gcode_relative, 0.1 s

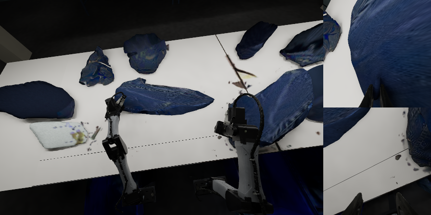R 288 -299 259, 32 -8 -94, -46 -88 -9, 49. L 681 354 48, 78 2 -63, -43 -71 -56, 12. Camera 119 14 967, 45 -1 -89, -13 -99 -6

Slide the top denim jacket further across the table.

T1 G91 G1 X0.0 Y0.0 Z0.0 A0.0 B0.0 C0.0 S49.6
T2 G91 G1 X-0.8 Y0.2 Z0.3 A0.0 B0.0 C0.0 S0.0
